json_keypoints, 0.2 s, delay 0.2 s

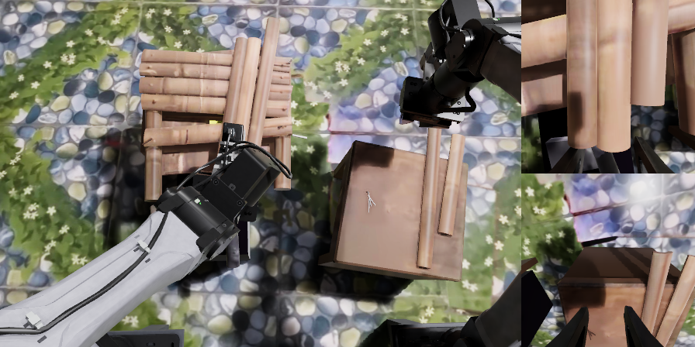R 405 -254 302, 2 0 -100, -23 -97 0, 36. L 278 92 315, 45 -5 -89, -13 -99 -2, 47. Camera 120 51 943, 28 -2 -96, -2 -100 1
{"right": {"points": [403.2, -253.5, 422.4, 411.6, -226.8, 302.5, 398.9, -281.1, 302.4]}, "left": {"points": [223.5, 97.6, 422.0, 273.6, 58.6, 314.8, 282.6, 125.4, 315.9]}}

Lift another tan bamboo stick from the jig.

{"right": {"points": [406.9, -149.5, 516.0, 426.9, -128.7, 396.3, 405.4, -179.3, 396.6]}, "left": {"points": [243.9, 91.2, 422.8, 294.2, 50.8, 316.1, 304.2, 117.7, 316.9]}}
